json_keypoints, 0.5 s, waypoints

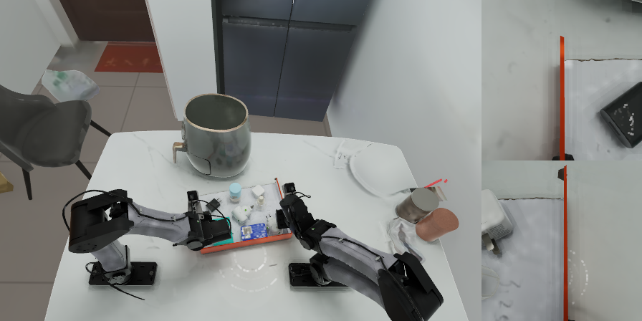R 216 -211 49, 70 12 -71, 18 -98 1, 3. L 188 96 41, 70 13 -70, 18 -98 0, 3. Camera -195 -40 954, 56 -1 -83, 0 -100 2
{"right": {"points": [132.8, -225.7, 134.0, 214.5, -200.3, 49.0, 218.5, -222.6, 49.2]}, "left": {"points": [104.6, 80.5, 126.0, 190.4, 85.1, 41.5, 186.2, 107.3, 41.5]}}

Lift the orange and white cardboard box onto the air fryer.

{"right": {"points": [135.1, -224.3, 168.9, 218.0, -198.8, 85.4, 221.7, -218.4, 85.4]}, "left": {"points": [105.3, 80.2, 163.8, 190.8, 87.5, 79.3, 187.0, 107.1, 79.5]}}
